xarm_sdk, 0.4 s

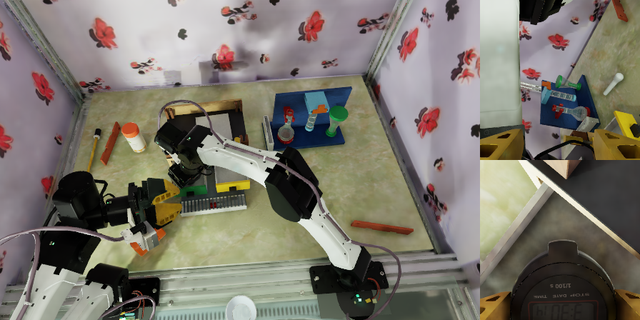R 319 123 70, 24 22 -94, 68 -73 0, 58. L 143 113 270, 21 -97 -15, -37 6 -93, 43. Camera -117 -19 841, 52 -2 -85, -7 -100 -2
right.set_servo_cartesian([319.3, 122.8, 70.0, 180.0, -19.1, 43.0])
right.set_gripper_position(533)
left.set_servo_cartesian([142.8, 113.1, 270.3, -99.3, -20.2, -164.6])
left.set_gripper_position(394)

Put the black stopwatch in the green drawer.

right.set_servo_cartesian([331.7, 127.1, 78.6, 179.6, -21.9, 42.2])
right.set_gripper_position(650)
left.set_servo_cartesian([142.6, 113.0, 270.1, -99.3, -20.3, -164.6])
left.set_gripper_position(404)
